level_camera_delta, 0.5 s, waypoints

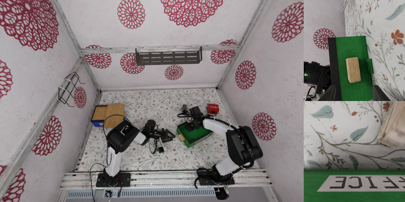R 244 851 446, -16 93 32, 89 0 45, 24. L 116 831 354, 96 25 -10, -24 97 2, 52. Camera 888, -2 77 64, 100 3 0

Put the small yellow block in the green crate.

R503511494498502499495 L500500500500500500501
